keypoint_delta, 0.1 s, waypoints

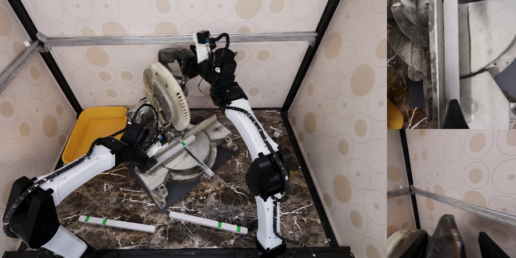R -31 403 684, -64 -14 75, 76 2 65, 64. L -174 741 456, 25 90 37, 63 13 -77, 0. Camera 882, -1 77 64, 100 1 0

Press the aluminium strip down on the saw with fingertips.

R493501498496506497503505503 L510505511497500502497500502
